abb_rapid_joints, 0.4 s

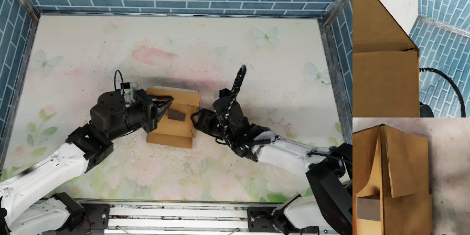R joints 36 92 37 8 -7 54, 301 -64 39, 48 50 -72, -11 -78 -62, 45. L joints -36 73 37 19 17 -100, 295 32 200, 56 -77 -30, 42 -5 91, 2. Camera 0 9 839, 36 0 -93, 2 -100 0
T_ROB_R: MoveAbsJ [35.8,91.7,37.2,8.2,-7.2,54.1], vmax, fine, tool0;
T_ROB_R: g_MoveTo 45.0;
T_ROB_L: MoveAbsJ [-36.4,73.4,36.6,19.1,17.1,-100.3], vmax, fine, tool0;
T_ROB_L: g_MoveTo 2.2;

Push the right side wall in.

T_ROB_R: MoveAbsJ [35.2,90.6,37.1,5.8,-8.3,52.9], vmax, fine, tool0;
T_ROB_R: g_MoveTo 45.9;
T_ROB_L: g_MoveTo 0.0;
